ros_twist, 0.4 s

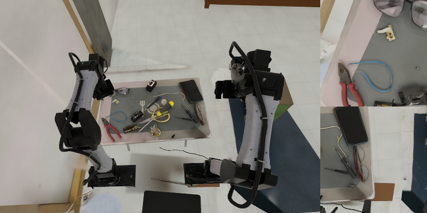R 272 -278 315, 48 -1 -88, -2 -100 0, 92. L 361 264 161, 12 7 -99, 45 -89 -1, 35. Camera -91 -8 883, 47 0 -88, -3 -100 -2

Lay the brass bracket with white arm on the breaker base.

right_twist: {linear: {x: 0.000, y: 0.000, z: 0.000}, angular: {x: 0.00, y: 0.00, z: 0.00}}
right_gripper: {position: 0.092}
left_twist: {linear: {x: 0.065, y: -0.004, z: -0.107}, angular: {x: -0.12, y: 0.19, z: 0.39}}
left_gripper: {position: 0.034}
